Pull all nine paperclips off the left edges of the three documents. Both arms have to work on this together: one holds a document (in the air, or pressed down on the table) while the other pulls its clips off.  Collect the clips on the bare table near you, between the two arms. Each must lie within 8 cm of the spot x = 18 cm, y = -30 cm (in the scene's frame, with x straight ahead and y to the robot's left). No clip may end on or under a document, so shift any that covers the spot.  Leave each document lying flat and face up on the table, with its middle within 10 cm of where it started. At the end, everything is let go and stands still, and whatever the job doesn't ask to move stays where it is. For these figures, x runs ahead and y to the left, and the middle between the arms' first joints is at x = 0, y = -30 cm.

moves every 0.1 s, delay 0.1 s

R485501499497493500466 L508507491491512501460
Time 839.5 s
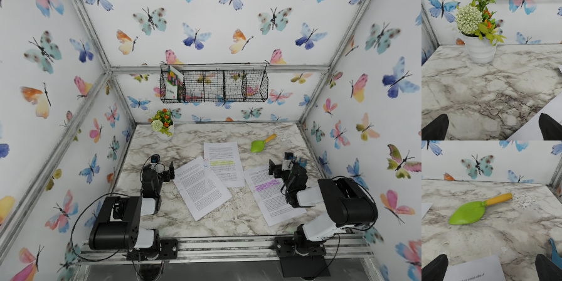C551 R591696376498528596600496503095 L440691368500528596600501500095

R470502497494485499466 L516513483482523502460
R445501495490472498481 L523516475475533505460
R425498494487462496500 L531519473472540506474
R411501491484454494500 L536528467467544509483
R406508486481451492500 L538535460465546511500
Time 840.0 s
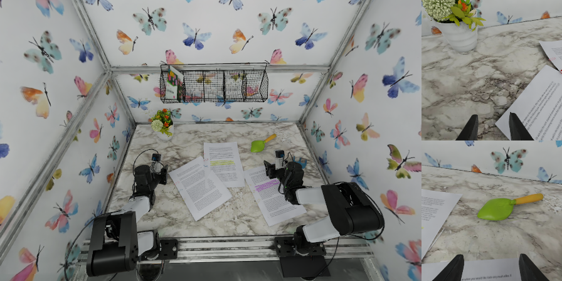C551 R572695376470538588594495534061 L444694364524551583595504470030

R406516480479449488500 L537535455466546514500
R407520476479449486500 L534535452468545516500
R408524473479449483500 L531531452472543518500
R411523470481449482500 L529525455475541518500
R414521469483449480500 L517516466483528513500
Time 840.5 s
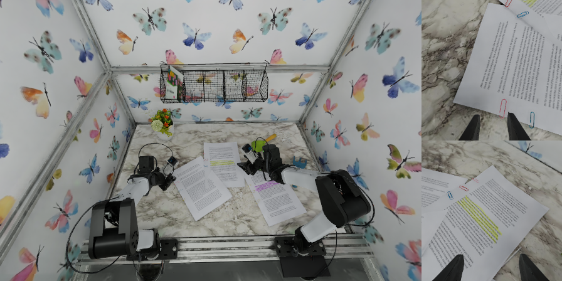C551 R533696374435559547554493584061 L456704353542582540567501426030

R418519468485449479500 L506509477490516508500
R426519467487452479500 L499504485494507504500
R435520466488455479500 L499501492497504502500
R457524466489466483500 L500499495498503501500
R475526468490476487500 L500498497
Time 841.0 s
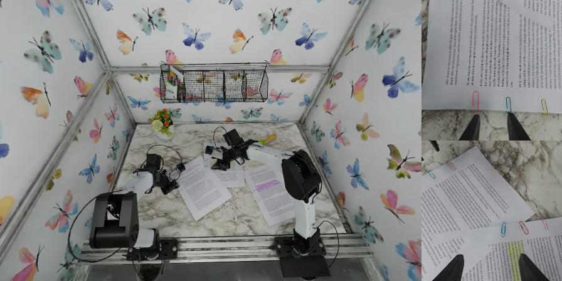C551 R498699371436576505499492600061 L458707347541587527556499417030

R494530471491486490500 L500498499
R498528480493492494500 L500498501
R500519488495496497500
R499511490496497499500
R499507491496497499500
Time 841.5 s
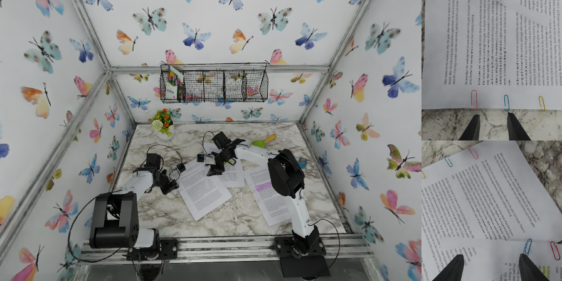C551 R497706366442581495489498599061 L458707347541587526555499416030

R499507491497497499500
R499506491496497499500
R499506491496498499500
R499506492496498500500
R498502494
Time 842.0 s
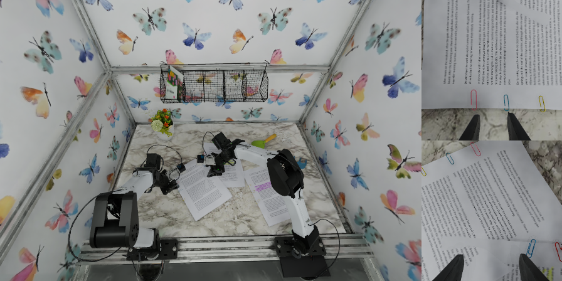C551 R497708364443582493487500599061 L458707347541588525555498417030

R498500496
R499499498
hold
hold
hold
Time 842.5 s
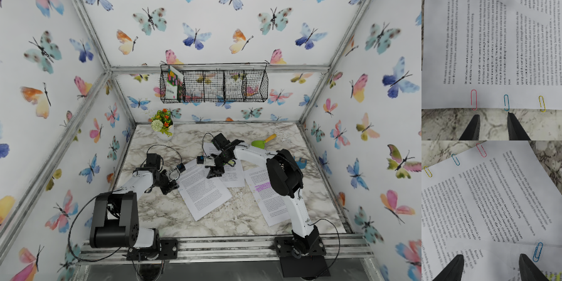C551 R497708363442581491486502599061 L458707347541588525555498417030

hold
L499506511500497500500
L498514522500494499500
L497517524500495500500
L497515522502496500500
L498511516503497500500
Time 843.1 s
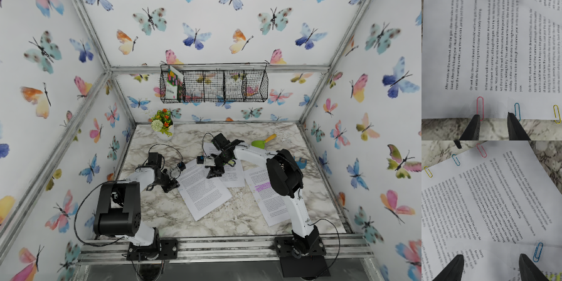C551 R497708363442581491486502599061 L458712351541588524557495418030

L498511513503498501500
L498512508502498501500
L498512505
L498511500
L497513495
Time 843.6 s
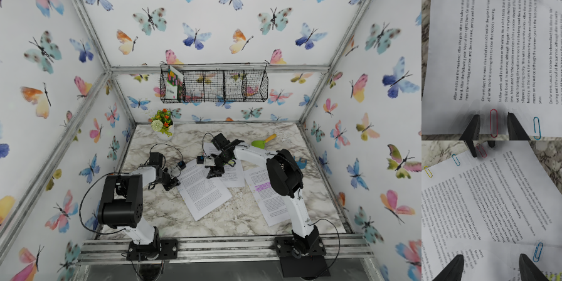C551 R497708363442581491486502599061 L458715355541587527558498418030

L497512492
L497510493
L498507495
L498507495
L498507494
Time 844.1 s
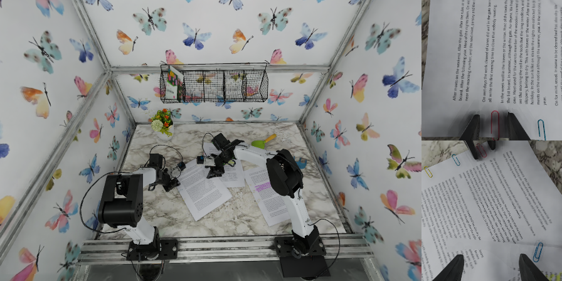C551 R497708363442581491486502599061 L457716355541587528558499419030

L498507493
L498506494
L499504497
L499504497
L499503497
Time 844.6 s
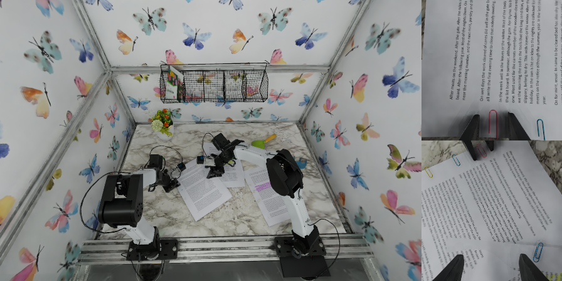C551 R497708363442581491486502599061 L457717354541587528559498419030

L499503497
L499503497
L499503497
L499503497
L499503497
L499503497
L499503497
L499503497499500501470
L499503497499500501470
L497503498500500502488
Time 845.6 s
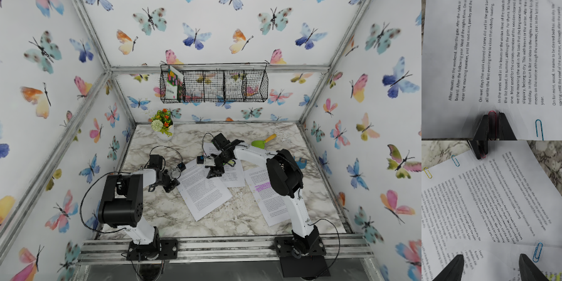C551 R497708363442581491486502599061 L458717354542586528559497419007

L497503498499500502494
L497503498499500502494
L497503498499500502494
L497499499
L497496500
R492500502 L489496502
R485500504 L481496504
R477501505 L473496507
R476505502 L472496508
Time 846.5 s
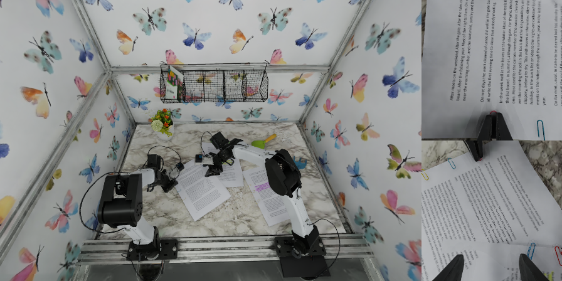C551 R492706366440580493485498599061 L453717355541587528561497420007

R477507501497501497500 L473496509
R479507501497502496500 L474496508
R481506501497502496500 L475496508501503500494
R483506501497502496500 L477496507501503500494
R492507498496502496500 L485496505501503500494
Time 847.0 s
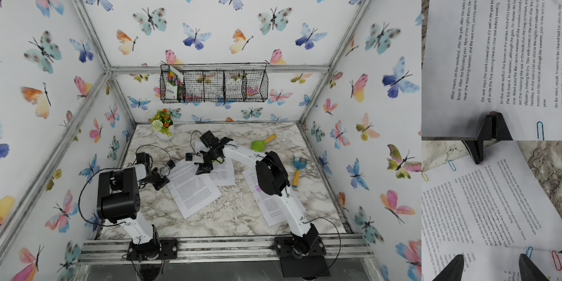C551 R480706368439579493485497599061 L443717357541587528561497421007

R500508497496502495500 L492496504501503501494
R506508495496502495500 L497496503
R505507496497502496500 L498496503
R505506497498502497500 L498496504
R504506497498501497500 L498496504
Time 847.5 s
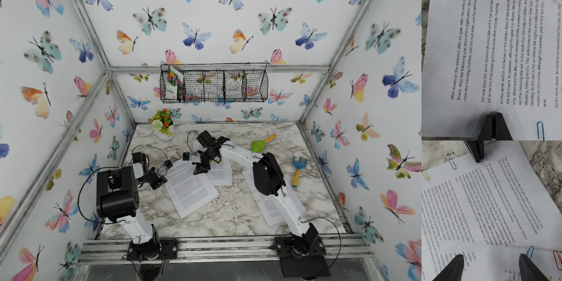C551 R479707368441580492485499599061 L441717357540587528560498420007

R504506497498501497500 L498496504
R503505497 L499497503
R502504498 L501497502
R500503498 L502497502
R500503499 L502497502
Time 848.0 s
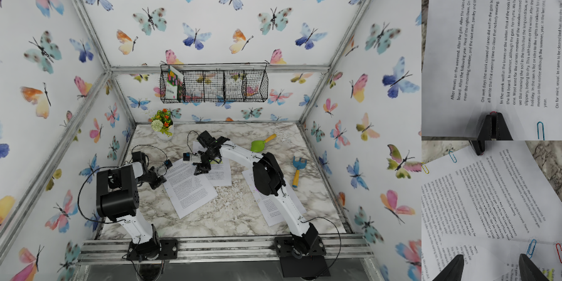C551 R480708368443581492487501599061 L440717358539588527559498420007

R500502499 L502497502
L502497502
L502498502
L502498501
L502498501
L502498501
L502498501
R489511502499499507500 L502498501
R479522504498498513500 L502498501
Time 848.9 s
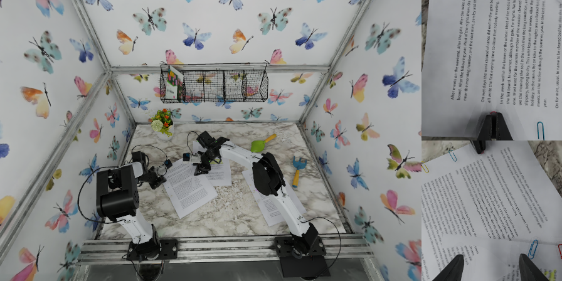C551 R480708367443581491486501599061 L440717358539588527559498420007

R476528504498498515500 L502498501
R476526505498498515500 L501499501
R483516504500498513500
R488513503501498510500
R495512500500499506500
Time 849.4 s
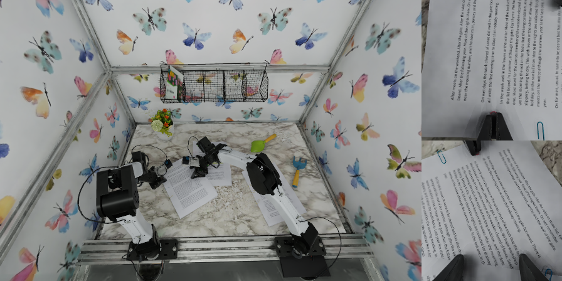C551 R474717368432573489484501599060 L440717358540588527559498419007

R498512499
R500512500
R501512500
R501512499
R501513499
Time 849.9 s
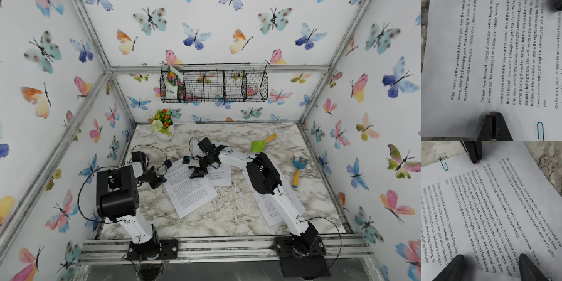C551 R473717368429570488484501599060 L440717358540588527559498420007

R502512499
R502512499
R503512499500500497500
R503512499500500497500
R503512499500500497500
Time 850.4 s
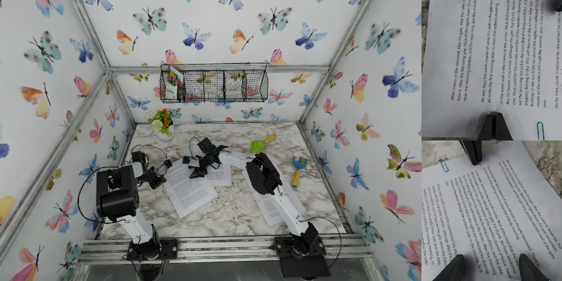C551 R473717368429569488484500599060 L440717358540588527559498420007

R503512499500501497500
R503511499500501497500
R503511499500501497500
R503511499500500496500
R503511499500501496500
R504513498500500496500
R506515498500500496500
R506515498500500496500 L495499499
R506515498500500496500 L490499497
R506515498500501496500 L484499494
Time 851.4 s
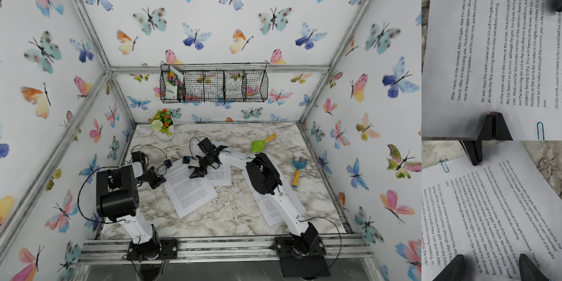C551 R472717368428568488483500599060 L440717358540587528560498420007

R507516497499501495500 L478499492
R509516498499501494500 L476494492
R513516500498502493500 L475490493
R515517500497502493500 L478486496500501503494
R515516500497502493500 L484485496499502503494
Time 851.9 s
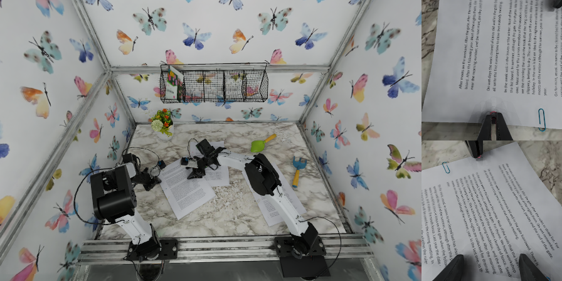C551 R470717367426567488482497598060 L431714357541586531561500421007

R514515500497502493500 L494492490497503502494
R514515500497502493500 L497496489496502502494
R514515500497502493500 L498500489496501502494
R514515500497502493500 L498500491496501502494
R514515500497502493500 L497500492496500502494
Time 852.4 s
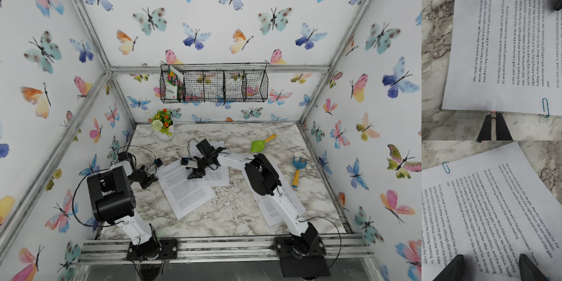C551 R470717367426567488482497598060 L431712357542586530559500420007

R514515500497502493500 L497500493497500502494
R514515500497502493500 L496500494497500502494
R514515500497502493500 L496500496498500502494
R514515500497502493500 L496501498
R514515500497502493500 L497502499
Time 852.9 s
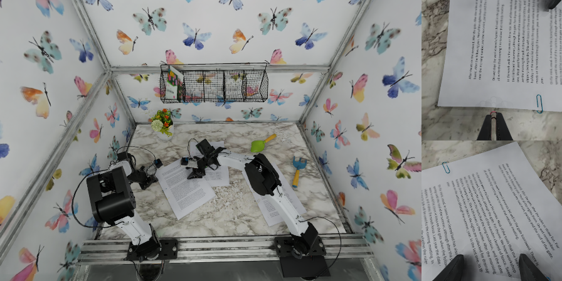C551 R470717367426567488482497598060 L431711355542586528559498419007

R514515500497502493500 L498502499
R514515500497502493500 L499502500
R514515500497502493500
R500500500500500500500 L500500500
hold
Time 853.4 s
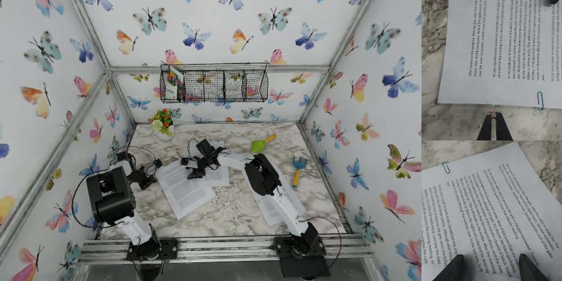C551 R470717367426567488482497598060 L430711355541587528559498419007

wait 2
R503505499 L514488494500502500494
R504508499 L529476487500503500494
R505511498 L552478474500505500494
R506514498 L571489461498505499494
R507514500501501497500 L580504452495504497494
R507513500501502496500 L579509455494502498494
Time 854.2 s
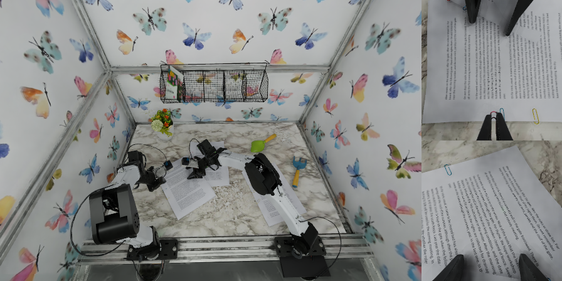C551 R470717367424563487481497598060 L451704345543587525549501413007

R507513500501502495500 L577508465497501499494
R507513500500502495500 L577507473498499499494
R507514500500502494500 L578508480499497499494
R507514500500502494500 L579508485499495499494
R507513500500502494500 L580507491500494499494
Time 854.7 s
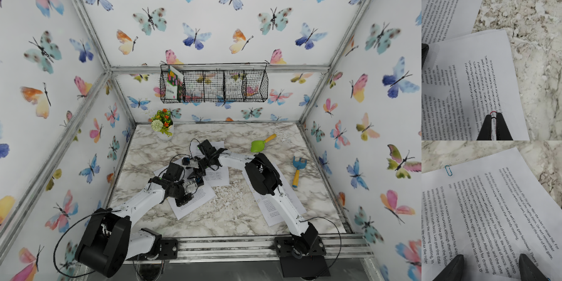C551 R470717367423563487481497598060 L486706329546588515534498406007

R507513500500502494500 L580506496500493499494
R507513500500502494500 L571504504502493498494
R507513500500502494500 L562503508504493496494
R507513500500502494500 L541510509504492496494
R507513500500502494500 L527516509503493497494
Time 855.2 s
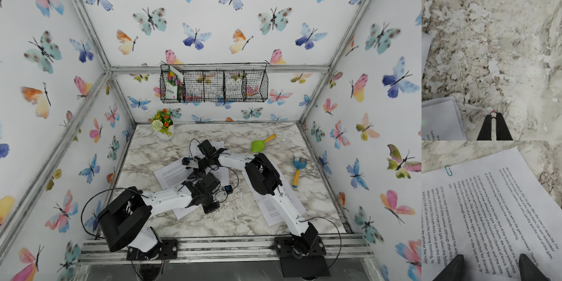C551 R470717367423563487481497598060 L512710324544589512531497405007

R507514500500502494500 L517519509502494497494
R507513500500502494500 L513520507502495497494
R507513500500502494500 L510514505502497497494
R507513500500502494500 L506510503502497498494
R507513500500502494500 L503507502502498499514
